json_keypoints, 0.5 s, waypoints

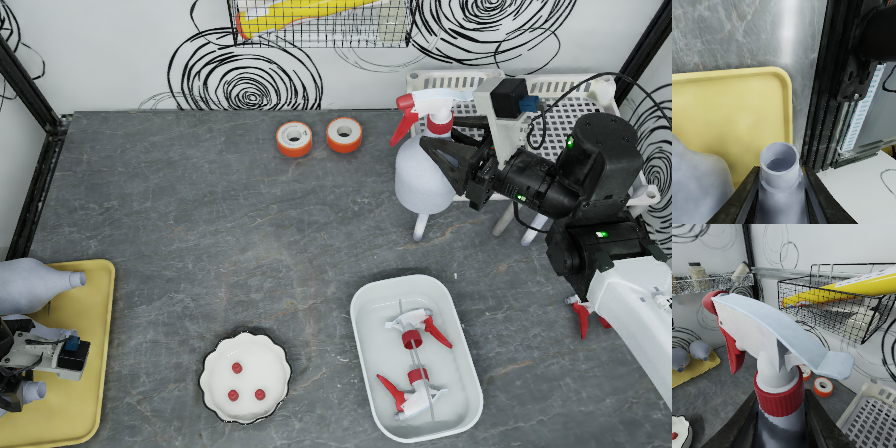R 417 -132 344, 61 78 -11, 78 -62 -3, 36. L 168 418 120, -34 -1 -94, -94 -6 34, 35. Camera 6 1 845, 50 -1 -87, -2 -100 0
{"right": {"points": [343.2, -226.3, 356.6, 394.9, -115.0, 344.8, 439.0, -149.9, 342.9]}, "left": {"points": [208.8, 419.3, 232.7, 141.9, 416.4, 129.5, 193.3, 419.5, 110.6]}}

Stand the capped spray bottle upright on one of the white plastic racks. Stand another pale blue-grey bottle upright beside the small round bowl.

{"right": {"points": [362.1, -310.6, 362.5, 465.6, -245.6, 353.3, 483.0, -292.7, 352.4]}, "left": {"points": [207.6, 418.7, 235.1, 143.4, 415.7, 130.9, 188.2, 418.4, 114.3]}}
